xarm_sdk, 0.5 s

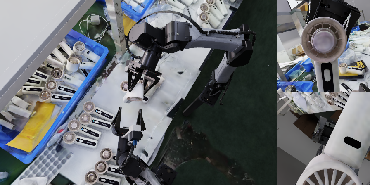R 273 41 348, -12 91 -39, -64 -37 -68, 57. L 261 106 291, 41 -88 23, -82 -47 -33, 73. Camera 151 219 1015, 16 -25 -95, -84 -54 0
right.set_servo_cartesian([273.0, 40.8, 348.0, -120.0, 38.8, -12.5])
right.set_gripper_position(518)
left.set_servo_cartesian([261.4, 105.6, 290.8, -55.3, -66.3, 172.4])
left.set_gripper_position(663)

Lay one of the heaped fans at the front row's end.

right.set_servo_cartesian([272.2, 41.2, 354.3, -117.9, 38.1, -10.4])
right.set_gripper_position(141)
left.set_servo_cartesian([259.7, 105.5, 294.6, -54.9, -65.9, 171.9])
left.set_gripper_position(661)
